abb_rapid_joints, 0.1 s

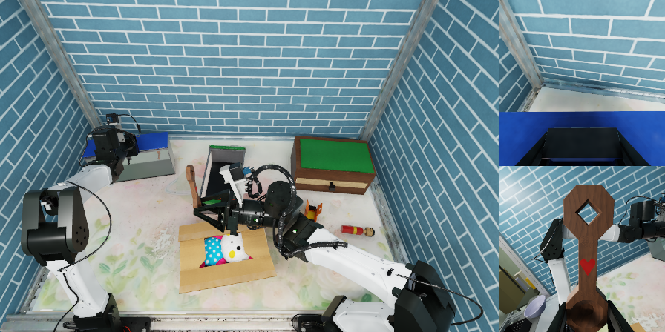R joints 47 70 47 28 -39 31, 193 47 337, 8 99 6, 88 -4 -48, 33. L joints 5 109 76 10 -5 -2, 563 369 182, 90 17 -40, 18 -98 0, 56. Camera -132 -48 875, 64 -2 -77, -1 -100 2
T_ROB_R: MoveAbsJ [46.7,70.0,47.1,28.1,-38.7,30.9], vmax, fine, tool0;
T_ROB_R: g_MoveTo 33.4;
T_ROB_L: MoveAbsJ [5.1,108.7,75.6,10.2,-5.4,-1.7], vmax, fine, tool0;
T_ROB_L: g_MoveTo 55.9;

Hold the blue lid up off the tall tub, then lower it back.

T_ROB_R: MoveAbsJ [51.3,74.6,50.9,28.2,-20.4,26.4], vmax, fine, tool0;
T_ROB_R: g_MoveTo 0.0;
T_ROB_L: MoveAbsJ [4.9,104.9,83.4,0.6,-5.9,-1.8], vmax, fine, tool0;
T_ROB_L: g_MoveTo 14.4;
